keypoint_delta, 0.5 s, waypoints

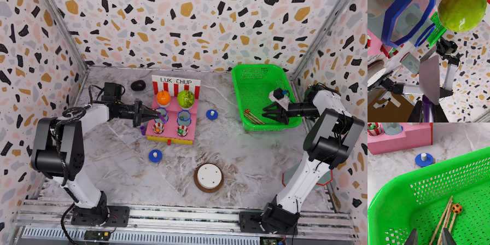R 361 728 505, -78 56 28, 35 2 94, 26. L -92 686 458, 97 25 6, 15 -74 66, 12. Camera 843, 2 85 53, 100 -2 0

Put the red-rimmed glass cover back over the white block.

R506444419519508558552510549 L493483487490529517485526542
